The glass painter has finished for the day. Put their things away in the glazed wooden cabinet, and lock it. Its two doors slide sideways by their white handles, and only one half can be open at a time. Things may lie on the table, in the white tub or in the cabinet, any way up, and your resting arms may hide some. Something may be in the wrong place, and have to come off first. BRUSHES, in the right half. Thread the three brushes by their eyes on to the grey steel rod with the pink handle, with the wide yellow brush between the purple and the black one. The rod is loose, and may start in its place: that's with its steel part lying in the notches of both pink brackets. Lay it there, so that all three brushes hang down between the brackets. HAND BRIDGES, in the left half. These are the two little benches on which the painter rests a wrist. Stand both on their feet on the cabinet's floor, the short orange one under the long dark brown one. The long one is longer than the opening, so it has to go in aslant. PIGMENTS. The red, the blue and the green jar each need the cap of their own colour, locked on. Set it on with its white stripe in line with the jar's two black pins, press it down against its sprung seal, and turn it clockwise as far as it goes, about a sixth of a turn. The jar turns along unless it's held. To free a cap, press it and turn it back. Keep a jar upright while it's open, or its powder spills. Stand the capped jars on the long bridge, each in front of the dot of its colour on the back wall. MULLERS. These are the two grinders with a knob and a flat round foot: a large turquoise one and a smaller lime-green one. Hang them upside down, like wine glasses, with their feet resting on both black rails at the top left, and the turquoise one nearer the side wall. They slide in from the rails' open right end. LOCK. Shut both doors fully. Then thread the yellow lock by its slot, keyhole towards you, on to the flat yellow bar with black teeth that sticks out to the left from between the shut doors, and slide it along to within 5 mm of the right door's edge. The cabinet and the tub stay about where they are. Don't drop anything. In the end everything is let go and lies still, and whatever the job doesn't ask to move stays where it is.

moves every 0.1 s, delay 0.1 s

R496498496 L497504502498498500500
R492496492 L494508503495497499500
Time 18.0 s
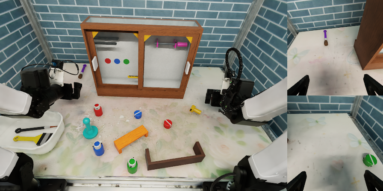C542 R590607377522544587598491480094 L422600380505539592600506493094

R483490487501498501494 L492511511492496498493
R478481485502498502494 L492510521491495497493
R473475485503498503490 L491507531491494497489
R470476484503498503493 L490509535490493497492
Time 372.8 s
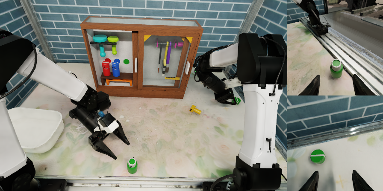C542 R609614375582556488481508402056 L487609306575533442439500421057

R509495507490501495500
R508494502489501495500
R507492500489501495500
R507493502490501495500
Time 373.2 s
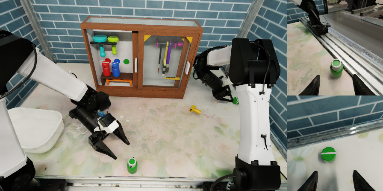C542 R610616382582556487479507402057 L487609306575533442439500421057

R507493499490500495500
R507493496490500495500
R507491494490500495500
R507491495490500495500
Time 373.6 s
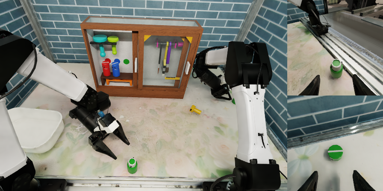C542 R610618386582556486478507403057 L487609306575533442439500421057

R507491495490500495500
R507492496490500495500
R507491494490500495500
R507491491491500495500
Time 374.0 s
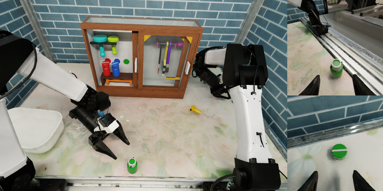C542 R610618388582556485478507403057 L487609306575533442439500421057

R507490489491500495500
R506489489491500495500
R506489489491500495500
R506489489491500495500
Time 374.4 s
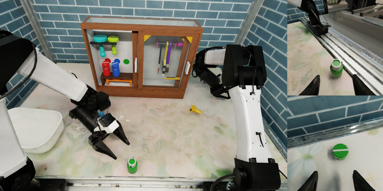C542 R611618388582555485478506403057 L487609306575533442439500421057

R505491489491500496500
R504493490492500497500
R502496492494500498500
R500497495496500499500
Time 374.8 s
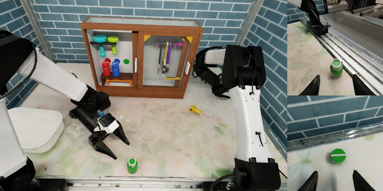C542 R612616387584552482478502403057 L487609306575533442439500421057

R500499497
hold
hold
hold
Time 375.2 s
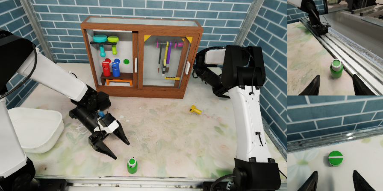C542 R612615386584550480478499403057 L487609306575533442439500421057

hold
R502503500 L501501499
R504505499500499501500 L501502499
R510509498500498501500 L503504498
R515513496 L504506498
R520512497502497500500 L506509497500500501507
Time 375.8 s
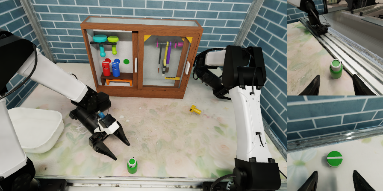C542 R614619384584550479478497403057 L487609306574533442438500421057

R522508501504496500500 L507510497500500500507
R519502505506496500500 L509512497500499500506
R517496509508496500500 L510513497
R511493511508497500500 L512514498
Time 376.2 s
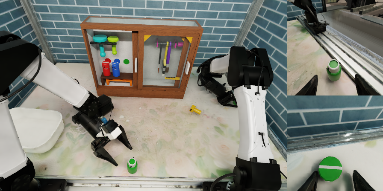C542 R620625380584550479479494402057 L488613303573533441438499422065

R507494509506498500500 L513513499
R503493508505498500500 L514513500
R501493506504498501500 L513511501502499498500
R501493505504499501500 L512507503502499497500
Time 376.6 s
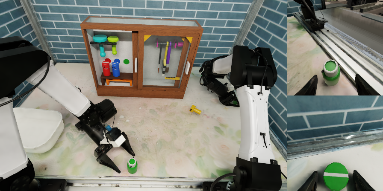C542 R623626382585550481480497402057 L491618300573534441438497422066

R501493503504499501500 L511505504502499497500
R500493503504499501500 L509504503502499498500
R500493503503499501500 L508505501
R500493504503500501500 L508505501
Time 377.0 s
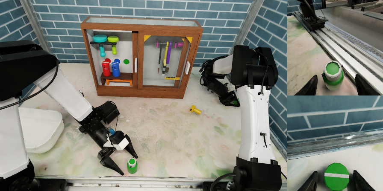C542 R623625382585550482481497402057 L493621300573534441438498422066

R500495503 L508506500
R499497502 L507504502
L506502503502499498500
L506501504502499498500
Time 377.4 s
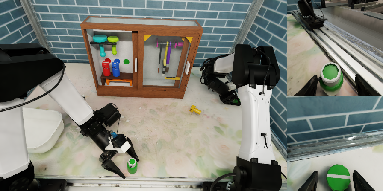C542 R623624383585550483481499402057 L494623298573533441438497422066

L505501504
L504501503
L503500503
L503499503
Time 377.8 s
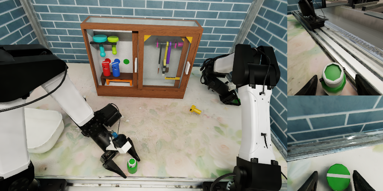C542 R623624383585551483481499402057 L495623299574533441438497421066

L502499503
L502499502
L502499502
L501499502
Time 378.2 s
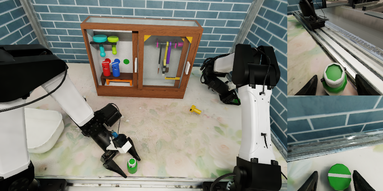C542 R623624383585551484481499402057 L495623299574533441438498421066

R500500499500500500460 L501500501501499499460
R500500500500500500460 L500500501501499500460
R500500500500500500461 L500500501501500500460
R500500500500500500467 L501500501500500500467
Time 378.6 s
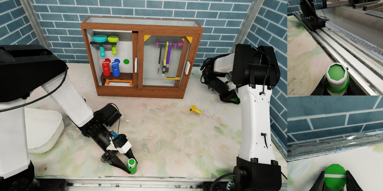C542 R623624383584551483481499402033 L495623299575533442439499421034

R500500500500500500467 L501499501500500500467
R500500500500500500467 L501499501500500500467
hold
hold
hold
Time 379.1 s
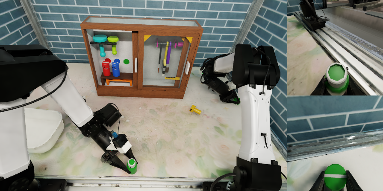C542 R623624383584551483481499402033 L495623299574533442439499421034

hold
R500496499 L502493502
R500491499499500500490 L502486503502500499490
R495487495497498502490 L501477505501498499490
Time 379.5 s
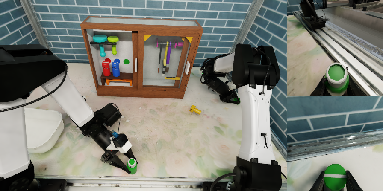C542 R623624383584551483481499402033 L495623299574533442439498421034

R490485492496497505490 L499469507501495499490
R487483487494495507490 L499461510501493500490
R486485482491493508490 L499458511499490501490
R486491482490493507490 L497464510498490502490
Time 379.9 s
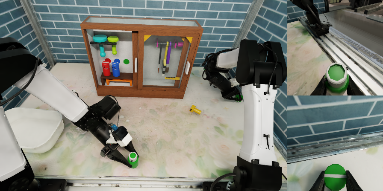C542 R621617381583554485482499402033 L497613301577533445441502419034

R485495483490491508490 L498465512497489502490
R484498483489490509490 L498466514496488503490
R483499482489489510490 L500462517497486502490
R486499488492491509490 L501467517499488501490
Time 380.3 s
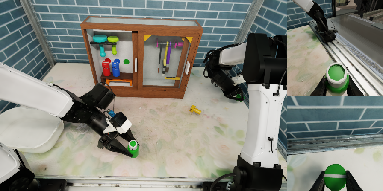C542 R617612376579559486489491401033 L497601304581533452449501414034

R485500487491490509490 L502464519499487500490
R483501484489489510490 L503462521499486501490
R481502479487488511490 L503455523500485500490
R484502484489490509490 L503462520501487499490
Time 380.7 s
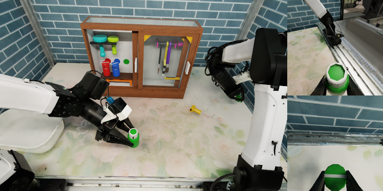C542 R614609372575565489498485401033 L497591307586533461459499409034

R483501482488489510490 L502462521501487499490
R481501480487486511490 L501462521500486500490
R480502478486486511490 L502460522501486500490
R477498477486483513490 L502457520502487499490
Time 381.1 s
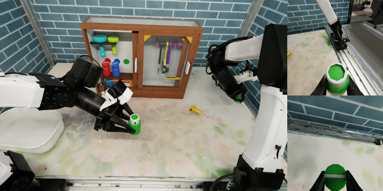C542 R609607367569571491510479403033 L498580311589533470468498405034

R474497477485481515490 L502461518502487499490
R471497473484478516490 L502470515502489499490
R470496473484477517490 L501476513502491499490
R470497473484476517490 L502487512502494499490
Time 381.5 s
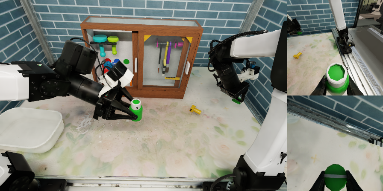C542 R602602361561579496528473408033 L499571315592534478478497403034

R470498474484475517490 L502493512503496498490
R470499474484474516490 L503494510504497498490
R469499474485474516490 L503493509504497498490
R469499475485473516490 L503493509504497497490
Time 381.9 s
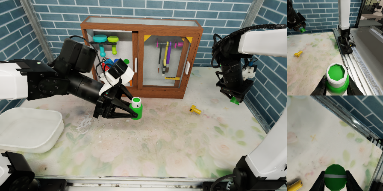C542 R594596355549587500552472419033 L499571315592535479480495402034

R469499475486473516490 L502492510505497497490
R469499476487472516490 L502492509505497497490
R469499476487472516490 L502492509505498497490
R469498479489472516490 L502492508505498497490
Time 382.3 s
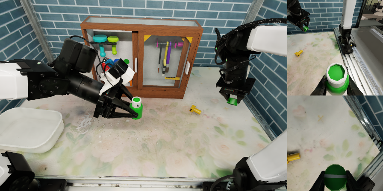C542 R586592349535593504573475436033 L499571316592535480481495402034

R469496481490471516490 L502493506504499497490
R468496482491471516490 L502494504503499498490
R468495483492471515490 L501496503
R467494484494471515490 L500497502
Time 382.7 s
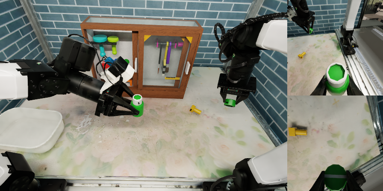C542 R579588343521598505589483458033 L500570317593533482482499402034

R467492485495470516490 L500498501
R468490486496470516490
R468490488497470516490
R467489489498470516490
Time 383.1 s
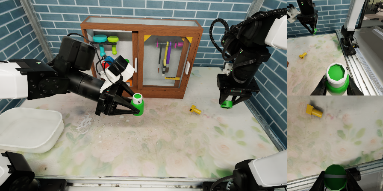C542 R571584338508600506598494482033 L500569317593533483482499402034

R466489489498470516490
R466488490499470516490
R466488491500470516490
R466488491501470517490
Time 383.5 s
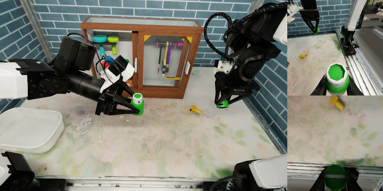C542 R564580334494600505600506508033 L500569318593533483482499402034

R466488491502471517490
R466487491502471518490
R465486492503470518490
R465486493504470518490
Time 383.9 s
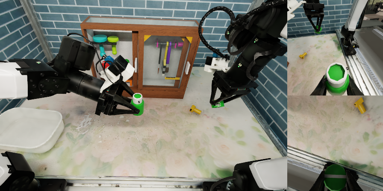C542 R556575330480598505593517532033 L500569318593533483482499402034

R464486493505470518490
R464485493505471518490
R464484493506471519490
R464484494506472520490
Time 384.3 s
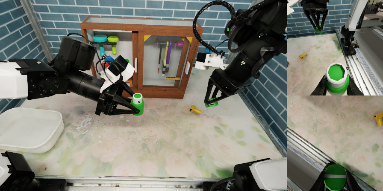C542 R549571327467595502579526555033 L500569318593533483482499402034

R464484494507472520490
R463484497508472520490
R462483501509472521490
R462482501510472521490
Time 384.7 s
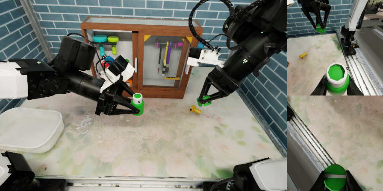C542 R541567325455589499560531574033 L500569318593533483482499402034

R462482501510473521490
R462483500509473521490
R463483501510474522490
R463482502510474523490
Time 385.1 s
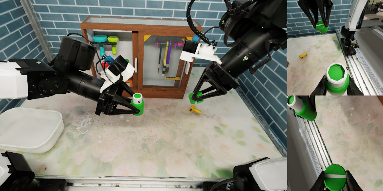C542 R534563323444583495536530588033 L500569318593533483482499402034

R462481502511474523490
R462480502512474524490
R462480502512475524490
R462480503512476524490
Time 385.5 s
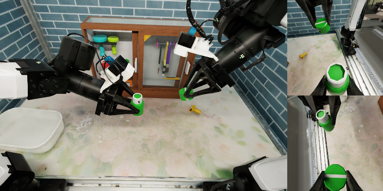C542 R526558322434574489511524596033 L500569318593533483482499402034

R462479504512476525490
R463478505513477525490
R464478506513478526490
R465479507512480524490
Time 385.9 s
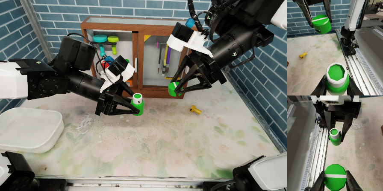C542 R519554321425564483488513599033 L500569318593533483482499402034

R467480507511481523490
R468485506507484520490
R470489504504487517490
R472491500504491514490
